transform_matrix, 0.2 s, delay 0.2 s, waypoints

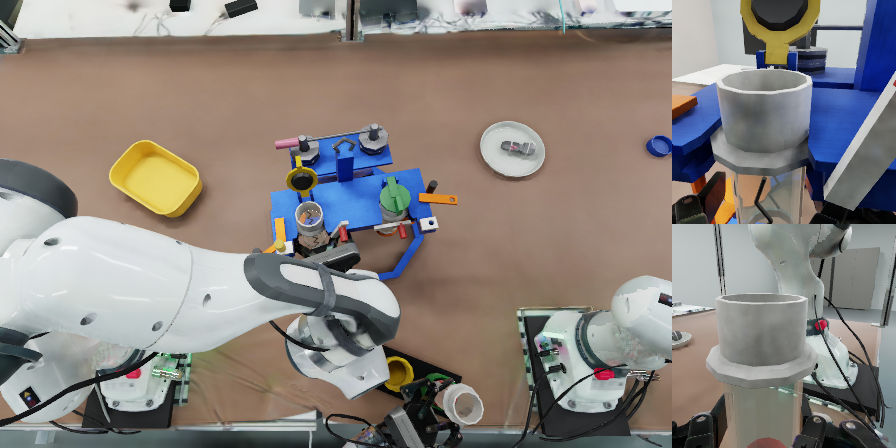R -108 -191 150, 47 -86 -19, -88 -47 0, 54. L 235 98 210, 90 32 -31, 33 -94 0, 70. Camera -14 30 934, 33 2 -94, 0 -100 -2
right matrix: 0.088 -0.880 0.467 -0.108 -0.171 -0.475 -0.863 -0.191 0.981 -0.003 -0.192 0.150; gripper: 0.054
left matrix: 0.289 0.332 0.898 0.235 0.103 -0.943 0.316 0.098 0.952 0.001 -0.307 0.210; gripper: 0.070

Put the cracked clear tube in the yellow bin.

right matrix: 0.083 -0.872 0.483 -0.102 -0.152 -0.490 -0.858 -0.197 0.985 -0.002 -0.173 0.173; gripper: 0.014
left matrix: 0.292 0.334 0.896 0.234 0.102 -0.943 0.318 0.098 0.951 -0.001 -0.310 0.210
